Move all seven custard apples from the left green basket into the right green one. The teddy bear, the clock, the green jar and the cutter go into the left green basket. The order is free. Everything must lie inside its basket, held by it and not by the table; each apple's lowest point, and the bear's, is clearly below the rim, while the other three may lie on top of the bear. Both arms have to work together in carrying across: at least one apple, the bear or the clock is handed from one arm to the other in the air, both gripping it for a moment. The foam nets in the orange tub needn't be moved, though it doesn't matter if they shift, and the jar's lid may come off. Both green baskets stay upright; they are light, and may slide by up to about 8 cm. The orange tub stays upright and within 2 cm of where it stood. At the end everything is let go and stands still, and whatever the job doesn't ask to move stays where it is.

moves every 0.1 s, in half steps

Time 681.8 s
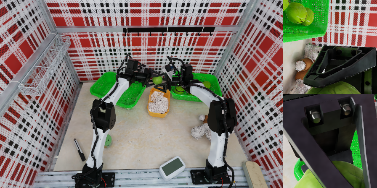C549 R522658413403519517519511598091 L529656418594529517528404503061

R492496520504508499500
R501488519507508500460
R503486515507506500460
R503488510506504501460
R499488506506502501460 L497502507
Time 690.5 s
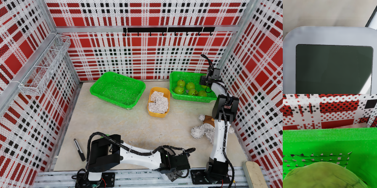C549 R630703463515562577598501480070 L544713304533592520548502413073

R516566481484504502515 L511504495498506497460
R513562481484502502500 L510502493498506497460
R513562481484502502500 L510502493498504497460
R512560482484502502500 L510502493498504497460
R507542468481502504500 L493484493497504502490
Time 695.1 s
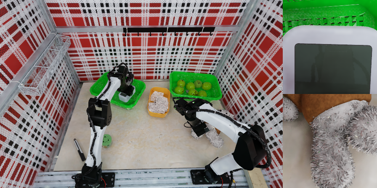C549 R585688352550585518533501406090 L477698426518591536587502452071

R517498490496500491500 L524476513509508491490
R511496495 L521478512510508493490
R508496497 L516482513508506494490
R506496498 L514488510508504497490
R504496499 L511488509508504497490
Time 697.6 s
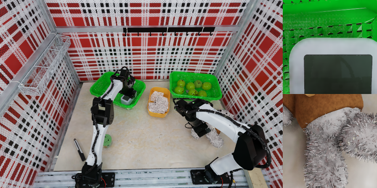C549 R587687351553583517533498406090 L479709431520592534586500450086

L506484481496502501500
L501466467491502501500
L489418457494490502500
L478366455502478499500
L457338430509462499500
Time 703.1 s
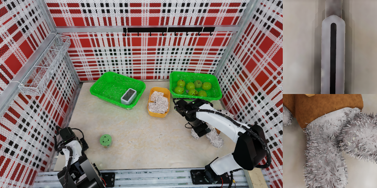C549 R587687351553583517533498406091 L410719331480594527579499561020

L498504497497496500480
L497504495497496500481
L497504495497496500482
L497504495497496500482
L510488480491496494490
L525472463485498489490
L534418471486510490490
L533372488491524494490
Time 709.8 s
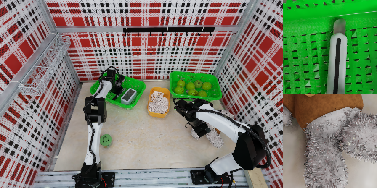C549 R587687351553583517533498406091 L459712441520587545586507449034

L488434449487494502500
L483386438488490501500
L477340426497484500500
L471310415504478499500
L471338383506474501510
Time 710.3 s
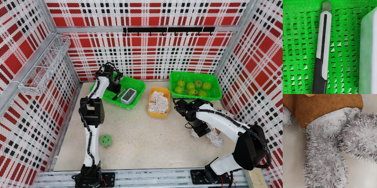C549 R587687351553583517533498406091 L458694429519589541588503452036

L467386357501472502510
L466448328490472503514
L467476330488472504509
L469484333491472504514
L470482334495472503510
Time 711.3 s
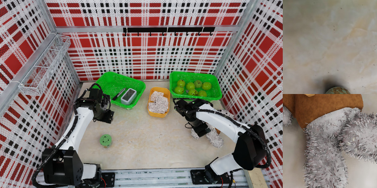C549 R587687351553583517533498406091 L450683360510594534597499476079

L473502310482474506509
L476516333486478505512
L481530356491482504508
L485552410489486505505
L487564458489490505500
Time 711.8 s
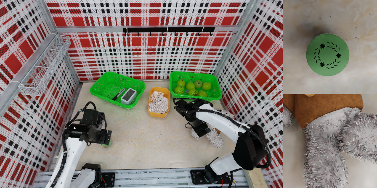C549 R587687351553583517533498406091 L448686334508594533599497484093

L488548487492490506500
L489528498496492505500
L490504503502494506500
L488500501502494506500
L489500498501494504500
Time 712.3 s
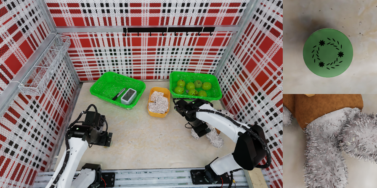C549 R587687351553583517533498406091 L448691334507595530599497485093

L489500495501494504500
L489500495501494504500
L489500495499494506500
L489500495499494506500
L489500495499494506500
L489500495499494506500
L489500495501494504500
L489500495501496504500
L489500495501496504500
L491502494499496506500
L491502494499496506500
L490500493499496506500
L488500494499494506500
L488500494499494506500
L490500493499494506500
L490500493499494506500
L488500494499496506500
L488500494499496506500
L488500494499496506500
L490500493499496506500
R494512509502498506500 L494510512505496504500
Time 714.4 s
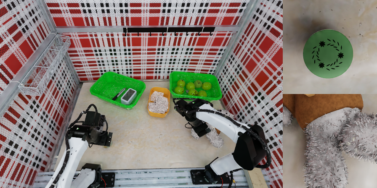C549 R587687351553583517533499406091 L448691334507595531599497485093

R488524518504494512500 L496518530512498504500
R491552526504490517500 L500552542512500504500
R493574532504488519500 L502578548510500503500
R499592530504490517500 L501584539505500504500
R502596530505494514500 L498576536505498504500
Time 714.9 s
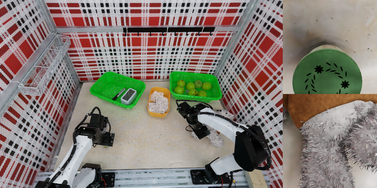C549 R589699353549585518535500406091 L449704339507595530599497485093

R503586525504496509500 L498556531508498504500
R502574523503496508500 L495546528510498503500
R500562514499498506500 L493542515503498505500
R502552506495498503500 L491544504499498506500
R498534504496498505460 L490528500499498506460
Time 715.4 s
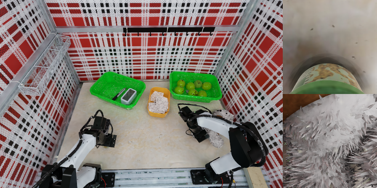C549 R592710353548586517535499406082 L450715341507595529599497484084

R496524505496498505460 L490514500499498506460
R493516505498498504460 L491502501502498506460
R493514505498498504460 L490502497501498504460
R493514505498498504460 L490502497501498504460
R493514505498498504460 L490502497501498504460
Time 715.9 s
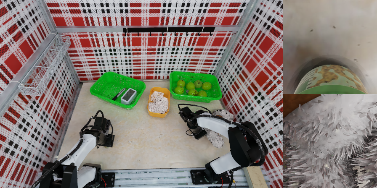C549 R592711353548586517535499406052 L450716342507595529599498484068

R493514505498498504460 L490502497
R489494488491498501490 L490486490495498506490
R483474473484498499490 L490470483487498506490
R458434466482476503490 L493424500489502505490
R436398465483456504490 L497382524496508505490
R419370472490434510490 L500352559507512503490
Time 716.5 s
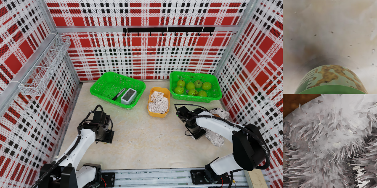C549 R585702350543588518548495412052 L450703346507595529598498482068

R417358476494420512490 L499348572511516502490
R417362480495414511490 L489370591511516502490
R415368484495412511490 L485390609512516504490
R408382499496408508490 L477424629512516504490
R403394512497406507490 L473448645514516502490
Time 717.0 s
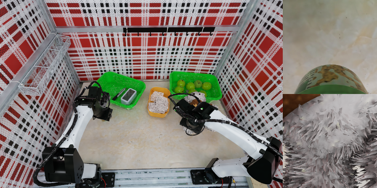C549 R567676349519591536586503449052 L448681370509592538596502473068

R393414537502402503490 L466472649512516504490
R384430558507402503490 L467480654514516502490
R376452584508400501490 L469480660517516503490
R368462604512400504490 L467476664518514502490
R363472617518402504490 L467478664518514502490
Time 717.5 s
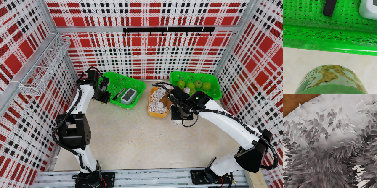C549 R548668359498593537600500504052 L442681401510590541594505466068

R362476623523406508490 L464482660518514502490
R362488613527412510490 L465496655518514502490
R362494603529416514490 L466506652518512502490
R390498576525438514490 L471538636520510503490
R413498557520458515490 L477562619520506503490
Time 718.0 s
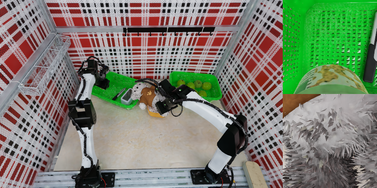C549 R531675373483592535588498548052 L436685434511585551591512461068

R439482541519476516490 L486574566508504501490
R451470535517486517490 L492564537502502499490
R458468530516490518490 L494524519
R461468528514492517490 L495496513506500498490
R463470527513494518490 L495490511506500498490
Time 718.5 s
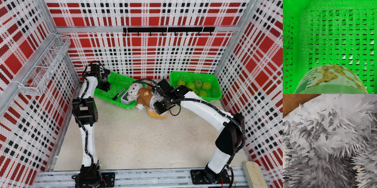C549 R528676375481592535584497554052 L435696439512586550591512459068

R463470527513496518490 L494492509
R463470527513496518490 L494492509
R463470527513496518490 L494492509
R464470526513496518490 L494492509
R464470526513496518490 L494492509
R464470526512496516490 L494492509
R464470526512496516490 L494492509
R464470526512496516490 L494492509
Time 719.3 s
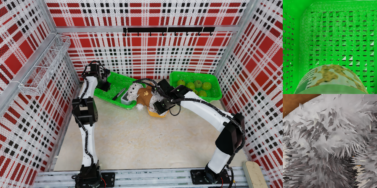C549 R528676375480592535584497554052 L435696439512585551591511459068

R464470526512496516490 L496494505
R464470526512496516490 L500498503
R467472523513496515490
R477478519511498512490
R487486512507498507490
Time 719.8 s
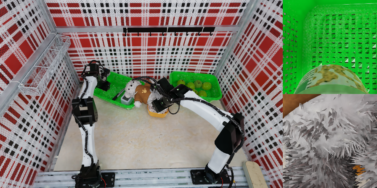C549 R525673377475589538584499555052 L434695440512585552591512459068

R491490509503500505490
R492490506
R493492505
R493494505
R495494503
R495494503
R495494503
R495494503
R496494505
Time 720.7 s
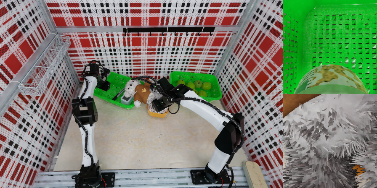C549 R524673378475589539583500555052 L434696440512585552591512459068

R496494505
R496496505
R495496503
R495496503
R497496502 L500516503496500501490
R497496502 L501534504493500500490
R497496502 L501562509490500500490
R498496504 L503584508486500500490
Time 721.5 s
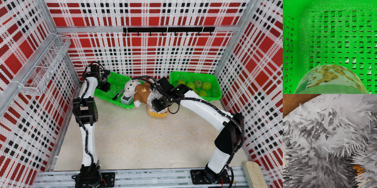C549 R524673378474589539583500555052 L434701440512586549591510459068

R498496504 L504580509488500501490
R498496504 L503562510
R497496502 L501526512501500502516
R497498502 L499504513504500502516
R497498502 L500502507501500502515
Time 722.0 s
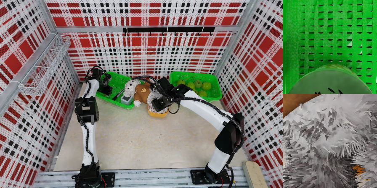C549 R524673378474588539583500555052 L434710441513588546591509459082

R497496502 L501506502
R497498502 L500506500
L500506500
L500488490
R500498503 L501468477493500500500
L505424459496498501500
L512376445501498502500
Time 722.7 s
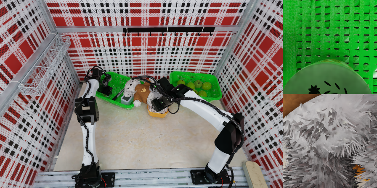C549 R524673378474588539583500555052 L434710440513589544591507459083

L537340424510496497500
L557328408518492494500
L581354386516490491500
L597384382513492491500
L597406382510490490500
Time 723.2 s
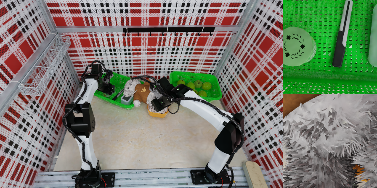C549 R524672378474588539583500555052 L448681417516584551591506460083

L590416385509488491500
L581414383509484491500
L577412381509484491500
L575412378507482493500
L573418375505480494500
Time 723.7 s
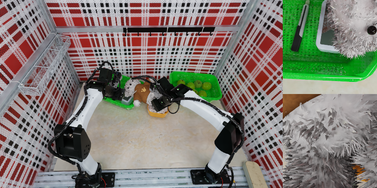C549 R524672378474588539583500555052 L468663394522579558592503462083

L570424374504480495500
L565428375504478495500
L572440387505486497500
L580450399507494495500
L550490450504494499500
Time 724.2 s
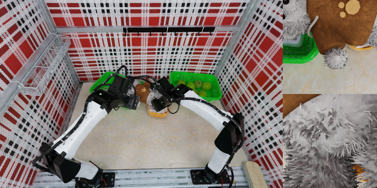C549 R524672378474588539583500555052 L490649370529573561591499458083

L517520496503488500500
L487526519502484503500
L484516519502486503500
L486500515504488502500
L488496514504490502500
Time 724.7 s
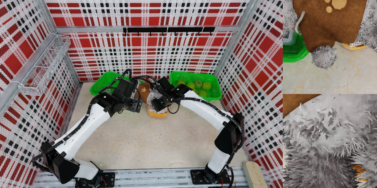C549 R524672378474588539583500555052 L492652370529574561591498460083

L487498512504490502500
L485500510502492503500
L485500510502492503500
L484502509502492503500
L486502508502492503500
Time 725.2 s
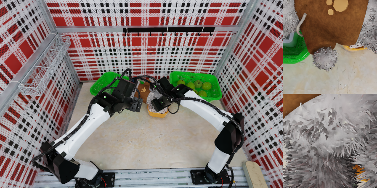C549 R524672378474588539583500555052 L492652370529573562592498460083

L487502506502492503500
L487500506501492504500
L487500506502492503500
L487500506502492503500
L487500506501492504500
L486500505501492504500
L487500506502492503500
L486500505501492504500
L486500505501492504500
L487500506501492504500
L487500506501492504500
L486500505501492504500
L486500505501492504500
L487500506501492504500
L486500505501492504500
L486500505501492504500
L495506523507494503500
L503510542512496499500
L511542571512496499500
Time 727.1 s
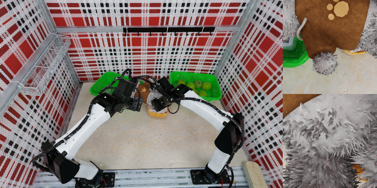C549 R524672378474588539583500555052 L493653373529571564592498461083

L515570590510496500500
L517590589504496502500
L517590579502498503500
L512568558502498503500
L503550542501498504500
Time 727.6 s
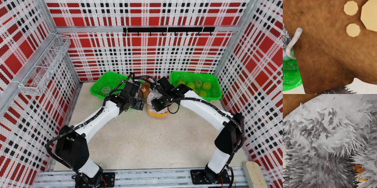C549 R524672378474588539583500555052 L495671386526573563593499463083

L499526526502498503460
L494512516501498502460
L494506509501498502460
L496506508501498502460
L497506507502498503463
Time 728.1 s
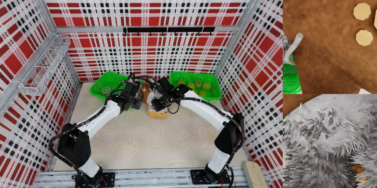C549 R524672378474588539584500555052 L495673388526573563593499463037

L496506505500498503464
L496506505501498504464
L496506505
L496506505
R500500500500498500540 L496506505
R500500500500498500540 L496506505
